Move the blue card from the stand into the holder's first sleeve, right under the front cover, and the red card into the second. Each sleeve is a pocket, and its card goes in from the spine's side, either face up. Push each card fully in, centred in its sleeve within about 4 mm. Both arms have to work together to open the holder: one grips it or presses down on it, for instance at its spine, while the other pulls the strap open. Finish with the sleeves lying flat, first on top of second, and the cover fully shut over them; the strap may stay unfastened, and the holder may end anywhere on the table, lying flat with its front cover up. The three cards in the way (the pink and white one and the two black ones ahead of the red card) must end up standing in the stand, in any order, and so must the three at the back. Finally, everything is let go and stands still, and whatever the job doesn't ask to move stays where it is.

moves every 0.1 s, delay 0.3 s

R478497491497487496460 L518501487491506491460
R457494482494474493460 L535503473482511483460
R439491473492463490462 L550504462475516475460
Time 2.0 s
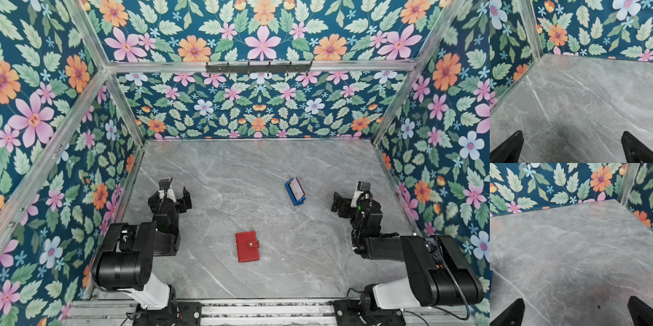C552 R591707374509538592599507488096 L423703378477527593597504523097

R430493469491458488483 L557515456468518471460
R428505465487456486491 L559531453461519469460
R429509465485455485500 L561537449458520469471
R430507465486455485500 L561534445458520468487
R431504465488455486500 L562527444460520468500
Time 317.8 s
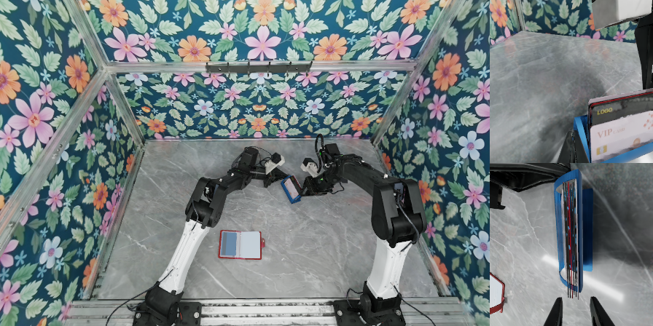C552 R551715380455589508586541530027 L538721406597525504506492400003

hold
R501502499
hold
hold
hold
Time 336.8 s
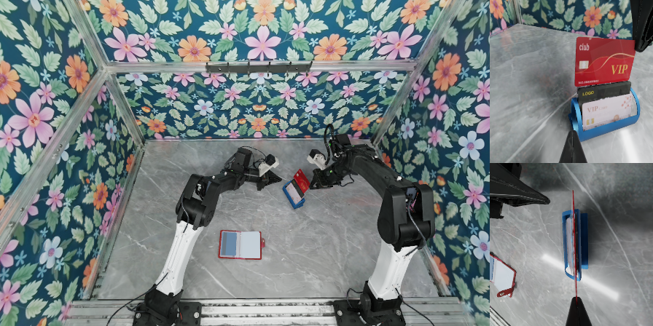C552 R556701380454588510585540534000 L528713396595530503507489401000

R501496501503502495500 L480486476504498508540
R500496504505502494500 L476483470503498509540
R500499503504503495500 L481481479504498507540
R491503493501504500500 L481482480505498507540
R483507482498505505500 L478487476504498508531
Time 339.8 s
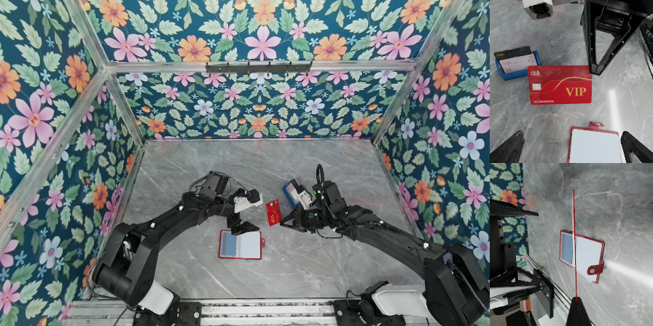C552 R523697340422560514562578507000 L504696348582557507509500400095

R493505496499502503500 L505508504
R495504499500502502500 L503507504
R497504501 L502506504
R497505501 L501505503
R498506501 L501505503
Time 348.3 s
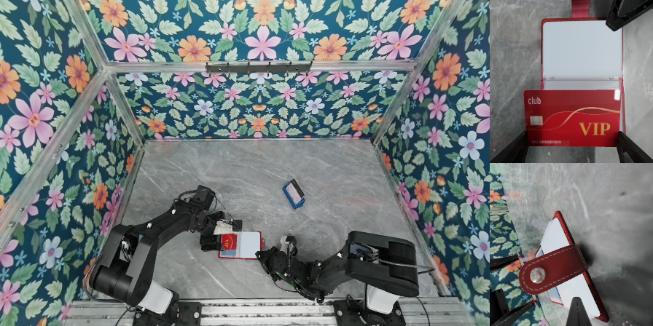C552 R504726326440556557540583461000 L475721338544590503497505400085

R513514500499502492500 L499503494
R512514499499501493500 L500501496
R511514499499501493500 L500500498
R511514498498500493500 L500500498
R510514498498500493500
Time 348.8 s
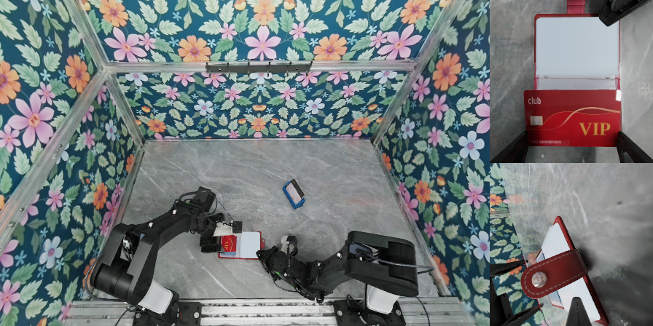C552 R505726327442556559540583461000 L475722337543590501497503400085

R510514497498500493500
R510514497498500493500
R510514497498500493500
R510514497498500493500
R510514497498500493500
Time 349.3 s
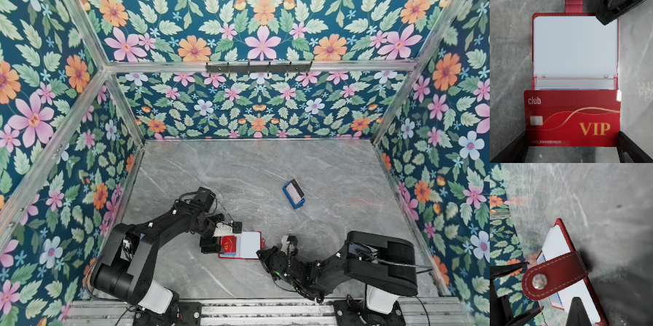C552 R505726327442556559540583461000 L475722336543590500497502400085

R510514497498500493500
R510514497498500493500 L503503500501499507500
R510514497498500493500 L505507499501498514500
R510514497498499493500 L506508500501497517500
R510514497498499493500 L503507505502495517500
R510514497498499493500 L498504509503494513500
R510514497498499493500 L498502508503494509500
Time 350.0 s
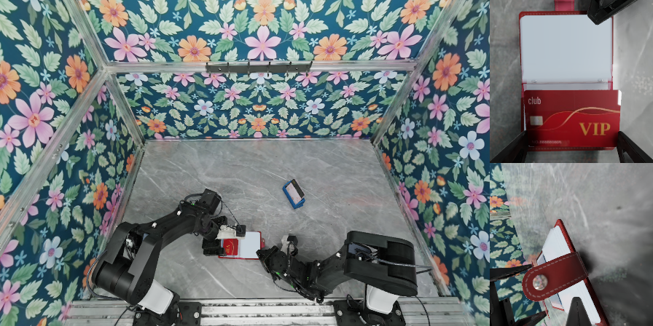C552 R505726327442556560540583461000 L477724333535594498495500400085

R510514497498499493500 L498501508503495505500
R510514496498499493500 L501500507503497503500
R510514497498499493500 L503500508502498502500
R510514497498499493500 L504499508503498501500
R510514497498499493500 L505498509503499500500
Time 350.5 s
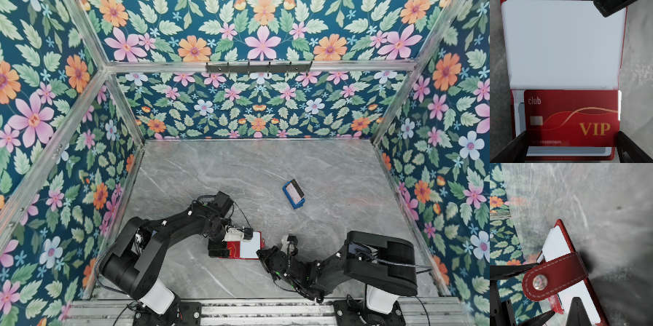C552 R505726327442556560540583461000 L478727333524597499499500400085

R510514497498499493500 L505498508503499500500
R510514497498499493500 L506498508503499500500
R510514497498499493500 L505498508503499500500
R510514497498499493500 L504498508503499500500
R510514496498499493500 L502497508503499500500
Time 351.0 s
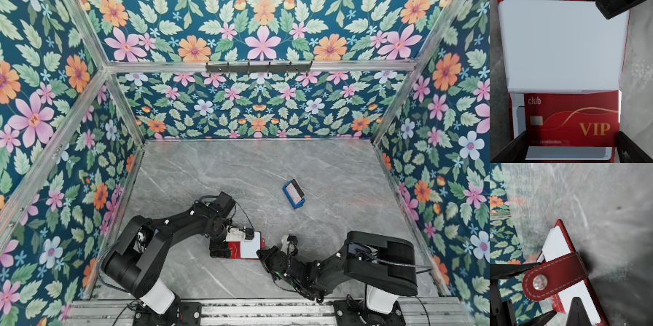C552 R505726327442556560540583461000 L479727333523597499499499400085

R510514496498499493500 L502497508503499500500
R510514497498499493500 L502497508503499500500
R510514497498499493500 L502498507503499500500
R510514497498499493500 L502498506
R510514497498499493500 L501499504
R510514496498499493500 L501499502
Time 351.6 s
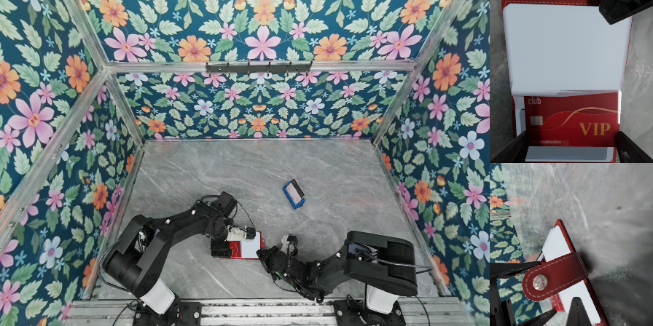C552 R505726327442556560540583461000 L479727334523597500500500400085

R510514497498499493500
R510514497498499493500
R510514497498499493500
R510514497498499493500 L501500500
R510514497498499493500 L501499501500500499500
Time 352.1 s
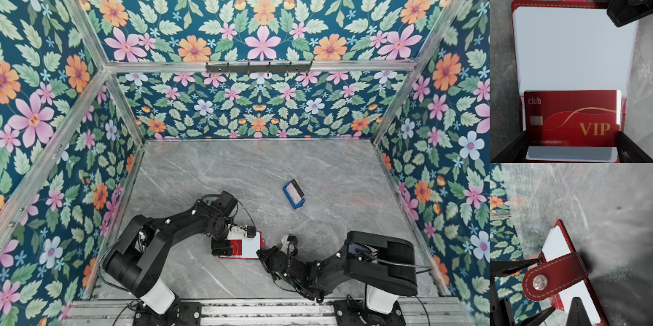C552 R505726327442556560540583461000 L480726335523597502500502400085

R510514497498499493500
R510514497498499493500
R510514497498499493500
R510514497498499493500
R510514497498499493500
R510514497498499493500
R510514497498499493500
R510514497498499493500
R510514497498499493500 L502500498
R510514497498499493500 L504500497500501499500
R510514497498499493500 L504500497
R510514497498499493500 L505500496
R510514497498499493500 L504500496
R510514496498499493500 L503500496
R510514496498499493500 L502501496
R510514497498499493500 L502500497
R510514497498499493500 L502501497
R510514496498499493500 L502501497
R510514496498499493500 L502501497
R510514497498499493500 L502500497
R510514497498499493500 L502500497
R510514496497499493500 L500500498
